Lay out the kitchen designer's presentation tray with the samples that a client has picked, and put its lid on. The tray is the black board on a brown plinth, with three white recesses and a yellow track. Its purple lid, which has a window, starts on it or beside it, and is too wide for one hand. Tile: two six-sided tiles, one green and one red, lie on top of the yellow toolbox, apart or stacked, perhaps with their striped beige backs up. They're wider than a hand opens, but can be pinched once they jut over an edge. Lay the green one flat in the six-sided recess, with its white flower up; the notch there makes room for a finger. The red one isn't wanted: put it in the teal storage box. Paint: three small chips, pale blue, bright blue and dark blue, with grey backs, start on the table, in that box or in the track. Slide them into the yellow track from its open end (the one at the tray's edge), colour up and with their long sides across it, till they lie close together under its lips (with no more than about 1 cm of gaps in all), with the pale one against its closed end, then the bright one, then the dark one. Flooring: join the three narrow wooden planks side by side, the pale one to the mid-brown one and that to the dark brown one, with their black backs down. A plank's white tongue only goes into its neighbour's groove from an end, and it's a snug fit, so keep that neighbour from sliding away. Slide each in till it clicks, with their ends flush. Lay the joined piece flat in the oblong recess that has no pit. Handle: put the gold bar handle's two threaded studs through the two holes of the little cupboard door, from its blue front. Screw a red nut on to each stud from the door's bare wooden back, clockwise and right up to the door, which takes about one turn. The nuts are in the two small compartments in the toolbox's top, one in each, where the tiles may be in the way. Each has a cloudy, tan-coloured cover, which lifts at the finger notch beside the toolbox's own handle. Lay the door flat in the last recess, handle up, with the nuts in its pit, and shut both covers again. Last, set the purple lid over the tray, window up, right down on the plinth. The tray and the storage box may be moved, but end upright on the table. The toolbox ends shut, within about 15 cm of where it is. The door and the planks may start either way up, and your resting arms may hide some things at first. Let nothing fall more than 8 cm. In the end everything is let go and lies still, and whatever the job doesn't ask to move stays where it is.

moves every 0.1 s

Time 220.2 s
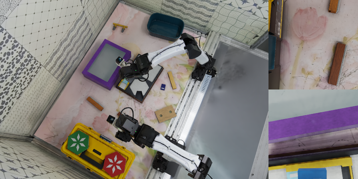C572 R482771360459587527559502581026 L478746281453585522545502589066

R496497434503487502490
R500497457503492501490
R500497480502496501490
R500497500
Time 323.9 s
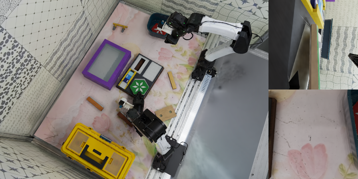C572 R544757413463591517544501590028 L503781337509521597502402521008

L500500503500499501493
L501500505
L502500507500498502493
L501500508500498502493
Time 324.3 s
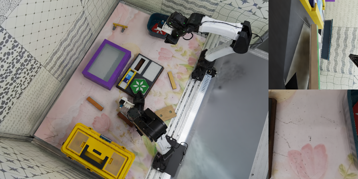C572 R544757413462591517544501590028 L504781339508522597502402522008

L500500505
L498500503
L498501501
hold
hold
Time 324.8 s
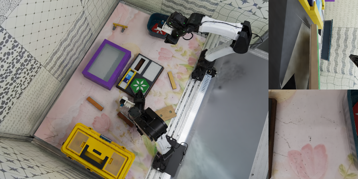C572 R544757413462591517544501590028 L504781340507522597503402522008

hold
hold
L499500501500500501514
L499500501500500501513
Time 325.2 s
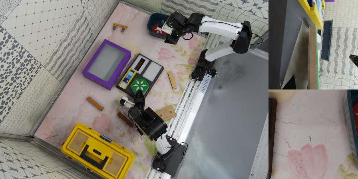C572 R544757413462591517544501590028 L504781340507522597503402521014

L499500501500500501510
hold
L502500499
L502500499
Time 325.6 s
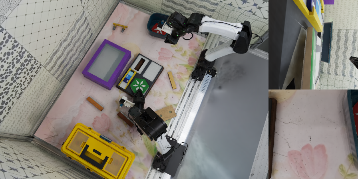C572 R544757413462591517544501590028 L503781340506522597503402521019

L502501499499501500513
L502501500499501500513
L502500501500501500520
L501499502500501500513
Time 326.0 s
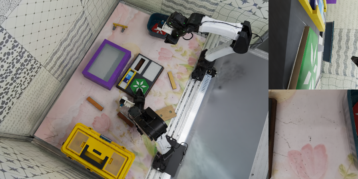C572 R544757413462591517544501590028 L504782340506523597503403523041

L501498503501501500520
L500498503501501500513
L500498502501501500507
hold
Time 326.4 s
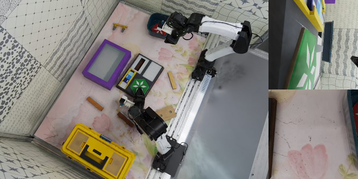C572 R544757413462591517544501590028 L503782341506522597504403522057

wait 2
R494506497500488501509 L500500492501498500500
R489511494500475501509 L499500483501496500500
R485517490500465500514 L499501475501494500500
R485522487500459499509 L497501471500493500500
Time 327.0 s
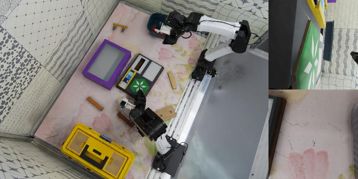C572 R541759413459590510526501597042 L504782336504523597503403522057

R486524484500456499513 L496488471501495501500
R487524484500455500509 L497475471501497502500
R488524483500454501514 L502472475499503511500
R488523483499454501510 L508482479494508518500
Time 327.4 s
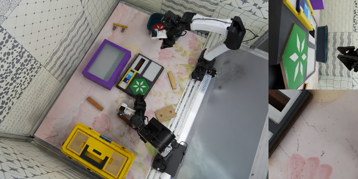C572 R537764411459591496491500600057 L502775329499520598507402520057

R488521482499454501514 L515505480485512523508
R488518482499454502509 L519521479479513525508
R487514483499454503513 L519525479478515528508
R488514482498454503509 L518524480478517530505
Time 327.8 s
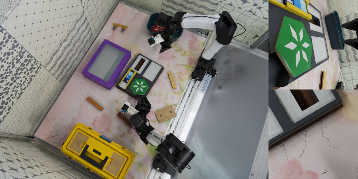C572 R531772409466592479447500585076 L506772324504532595541413528067

R491516481497454501514 L517523480478519531506
R494517479497454500510 L516521479479520531500
R500511480496466499505 L517520478480523531506
R506505481496478499500 L518519478480525530505
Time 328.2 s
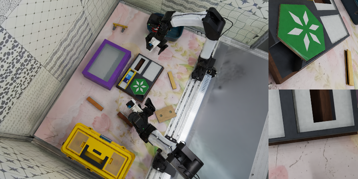C572 R526777408474592469420497560087 L510774320509549587571436529074

R510501484495488499500 L518517478481527529506
R510500486495493498500 L517515478482528529500
R510500487495495497500 L516513477484530528505
R510500487495496497500 L516511476485531527500
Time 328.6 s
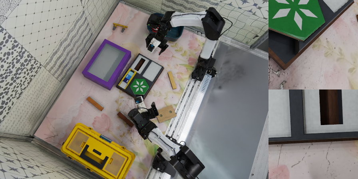C572 R527777406476591467416497554087 L514777317516565575592463513081

R508500489495497497500 L516510477486533525500
R506500493497499498500 L516509477486535524500
R504501496 L516509477486536522505
R502501498 L516509476486537520505
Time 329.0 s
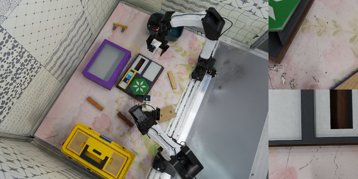C572 R528776404478591464415500553087 L518777314522576561597487482085

L516509475487537518500
L516509474488538517500
L516508474489539515500
L516507474489540513500
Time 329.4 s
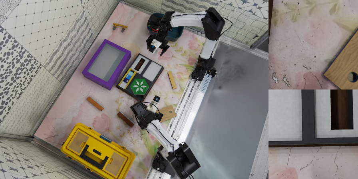C572 R528776404478591464415501552087 L522779310527585545585500447086

L515505475489541512500
L515504474489541511500
L515504473489542510500
L515504472489541509500
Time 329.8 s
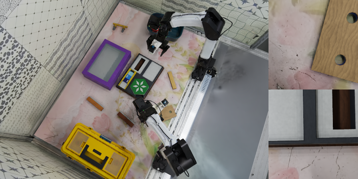C572 R529777404479591463415501553087 L525780307530591527556506418086

L511503475490529506500
L507501479492517503500
L504500483493508500500
L503499486494504499500
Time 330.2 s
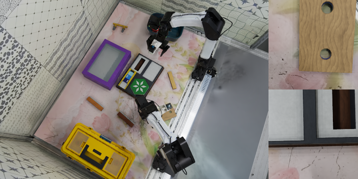C572 R529777404479591463415501553087 L527781305530593519540506408086

L503499488494502499500
L504499488495500499500
L503499490495500498500
L503499492497500499500
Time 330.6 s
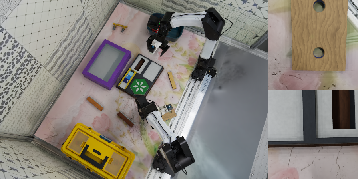C572 R529777404479591463415501553087 L527781303531594515538502407086

L502499495
L501499498
hold
hold
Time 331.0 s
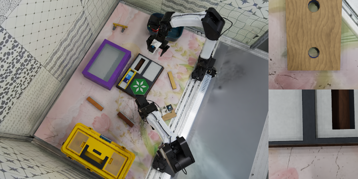C572 R529777404478591464415501553087 L528781302532594513538500407086

hold
hold
hold
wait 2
R498512497
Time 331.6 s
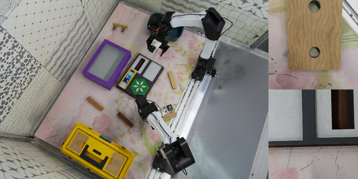C572 R528777404478591464415501553087 L528780302531594514538501407086

R496524494
R494532492
R491535493500500500500
R487530493
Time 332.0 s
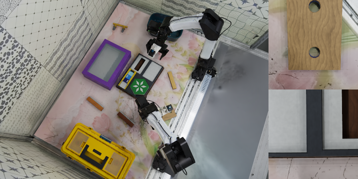C572 R528784400478590463414501552087 L528780302531594514538501407086

R487524491
R487514491
R490510492
R490509490
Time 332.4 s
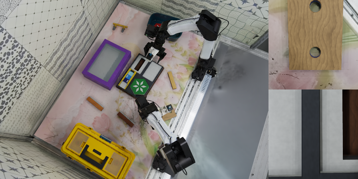C572 R525787397477590464414499551087 L527780302531594514538501407086

R490510486
R488509480
R484508473497500498500
R481507470496500499500
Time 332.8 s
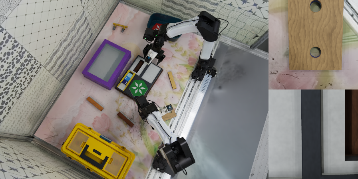C572 R523787393479592467415499552087 L527780302531594514538502407086

R480507469496500500500
R479505469496500500500
R478504469495500501500
R477503469495500501500
